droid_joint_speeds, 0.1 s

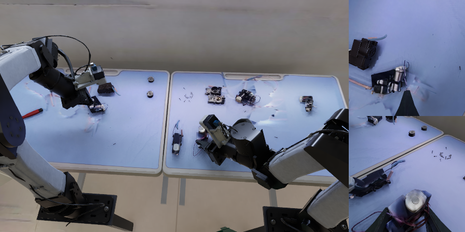R joints 47 98 15 52 -5 -4, 228 -39 29, 52 69 -50, 81 -59 1, 49. L joints 15 99 67 -58 22 76, 306 326 75, 9 -36 -93, -88 -47 10, 0. Camera -79 1 727, 47 7 -88, 8 -100 -4

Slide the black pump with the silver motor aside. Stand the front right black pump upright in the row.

[0.00, -0.03, 0.01, -0.03, 0.00, 0.01, 0.55, 0.00, 0.00, 0.00, 0.00, 0.00, 0.00, 1.00]
